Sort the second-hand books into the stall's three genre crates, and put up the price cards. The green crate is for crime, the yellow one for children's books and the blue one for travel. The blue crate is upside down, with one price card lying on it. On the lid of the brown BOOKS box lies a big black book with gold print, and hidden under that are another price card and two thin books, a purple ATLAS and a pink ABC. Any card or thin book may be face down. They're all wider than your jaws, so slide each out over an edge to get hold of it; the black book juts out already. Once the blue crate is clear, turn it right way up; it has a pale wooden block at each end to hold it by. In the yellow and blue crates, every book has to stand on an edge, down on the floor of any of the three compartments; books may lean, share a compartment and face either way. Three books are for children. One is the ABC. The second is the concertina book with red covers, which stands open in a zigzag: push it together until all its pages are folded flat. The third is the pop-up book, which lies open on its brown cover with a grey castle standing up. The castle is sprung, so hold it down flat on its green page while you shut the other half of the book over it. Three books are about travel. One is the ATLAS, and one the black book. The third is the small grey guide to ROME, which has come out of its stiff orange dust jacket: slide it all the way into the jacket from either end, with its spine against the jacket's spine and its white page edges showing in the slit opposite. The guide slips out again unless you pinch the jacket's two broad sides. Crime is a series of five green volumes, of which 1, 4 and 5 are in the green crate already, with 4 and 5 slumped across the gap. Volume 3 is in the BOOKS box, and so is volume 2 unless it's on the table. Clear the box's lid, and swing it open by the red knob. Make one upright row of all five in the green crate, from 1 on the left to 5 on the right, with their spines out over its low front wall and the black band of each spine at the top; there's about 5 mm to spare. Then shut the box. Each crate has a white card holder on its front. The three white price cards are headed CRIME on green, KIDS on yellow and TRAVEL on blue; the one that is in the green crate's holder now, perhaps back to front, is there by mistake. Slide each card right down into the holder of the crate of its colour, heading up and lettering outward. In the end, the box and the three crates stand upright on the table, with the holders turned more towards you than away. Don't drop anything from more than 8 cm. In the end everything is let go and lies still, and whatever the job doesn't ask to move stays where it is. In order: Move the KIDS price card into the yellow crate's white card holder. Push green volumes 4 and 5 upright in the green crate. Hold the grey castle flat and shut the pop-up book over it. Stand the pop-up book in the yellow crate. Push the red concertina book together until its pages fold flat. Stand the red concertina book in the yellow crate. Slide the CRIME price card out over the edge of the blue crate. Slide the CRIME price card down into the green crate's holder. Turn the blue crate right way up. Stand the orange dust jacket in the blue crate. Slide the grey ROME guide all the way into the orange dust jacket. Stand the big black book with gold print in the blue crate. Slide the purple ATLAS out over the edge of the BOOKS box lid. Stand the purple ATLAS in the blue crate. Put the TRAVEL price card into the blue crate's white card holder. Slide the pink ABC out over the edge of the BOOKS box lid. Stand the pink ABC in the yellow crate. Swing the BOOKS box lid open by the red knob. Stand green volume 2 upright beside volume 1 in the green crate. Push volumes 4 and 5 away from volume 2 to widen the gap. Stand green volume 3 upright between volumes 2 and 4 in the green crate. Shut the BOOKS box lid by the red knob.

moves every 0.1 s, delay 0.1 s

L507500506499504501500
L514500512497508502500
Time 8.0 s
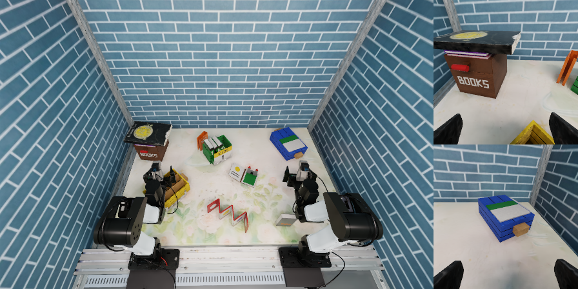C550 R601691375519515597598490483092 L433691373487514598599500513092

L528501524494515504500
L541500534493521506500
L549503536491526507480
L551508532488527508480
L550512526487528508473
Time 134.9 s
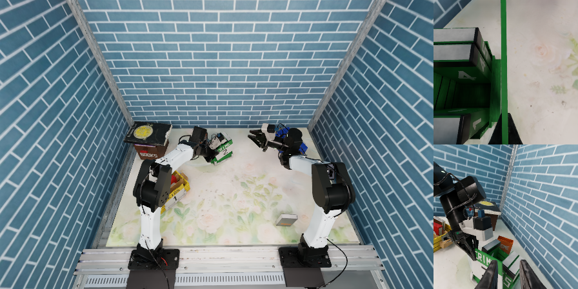C550 R538655398407494537537475589023 L503695398559570539553502415004

hold
L501504502
L501508504
L501513506
L501516506
L500515505
L500512504
L499511503
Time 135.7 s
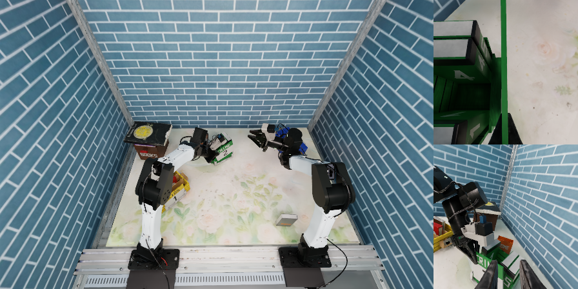C550 R538655398407494537537475589023 L504698400559571538553502415004

L498512502
L498512501
L498512499
L498512497
L497511497
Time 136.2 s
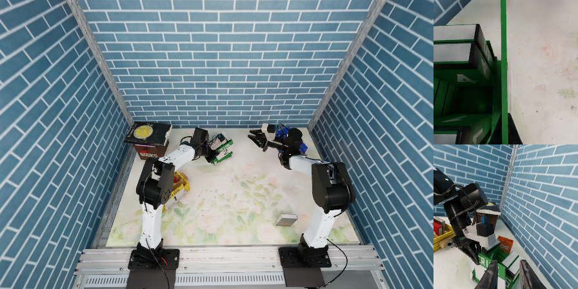C550 R538655398407494537537475589023 L504698401560569540553503415004

L495512499
L494512501
L495510500
L495507500
L496502500
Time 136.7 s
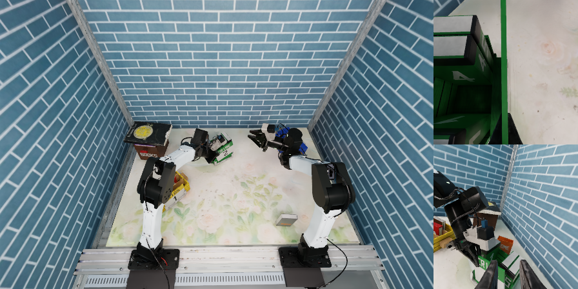C550 R538655398407494537537475589023 L504701401559570539553502415004

L497502499
L497502499
L497502499
L497502499
L498502499
L499502499
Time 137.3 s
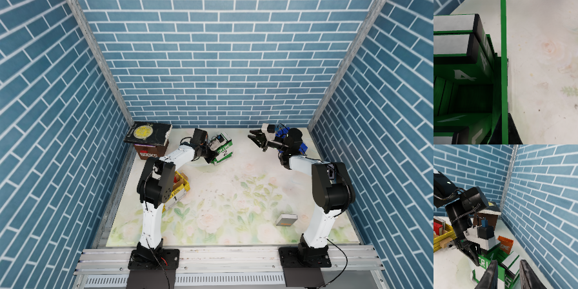C550 R538655398407494537537475589023 L503701401560570539552502415004

L499502499
L499502499
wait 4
L498500498
L495500497
L494500496
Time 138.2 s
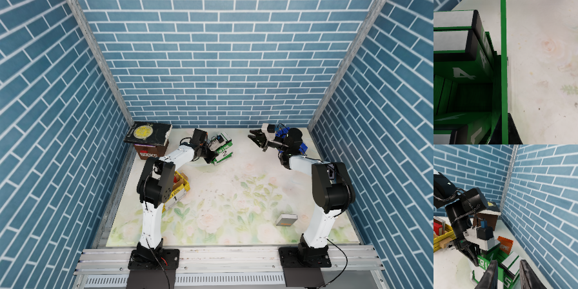C550 R538655398407494537537474589023 L503702401560571538552502415004

L493496497
L493493496
L496489497503501499497
L496488497
L496487498
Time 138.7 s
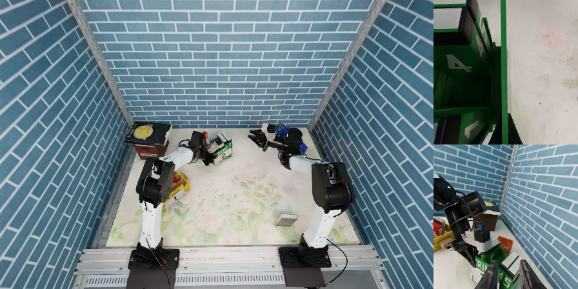C550 R538655398407494537537474589023 L501705400560571537552501414004

L496487498
L496486498
L496487498
L496488498
L497490499
L499495499
